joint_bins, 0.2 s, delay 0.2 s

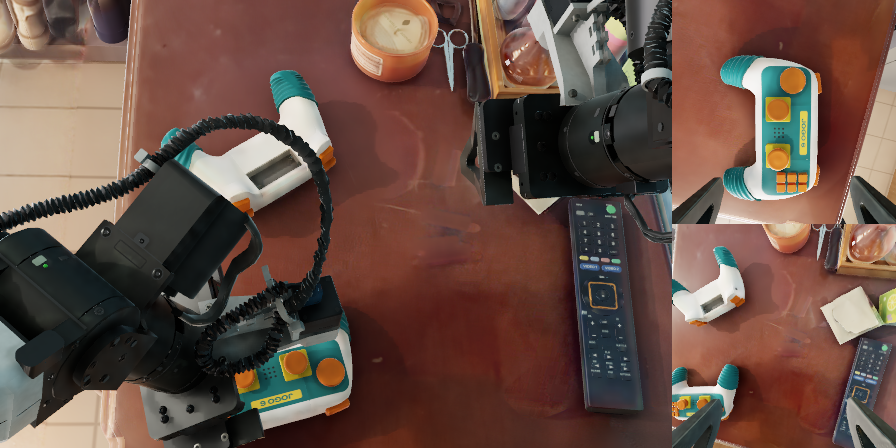R joints 2 76 73 -62 -11 -3, 302 -191 202, 40 20 -89, 15 -98 -15, 89. L joints -41 73 48 -47 13 33, 174 30 95, 8 -37 -92, -97 -25 2, 89. Camera 3 0 703, 44 -8 -89, -4 -100 7

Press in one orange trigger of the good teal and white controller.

128 128 128 128 128 128 243 127 129 127 130 128 127 244
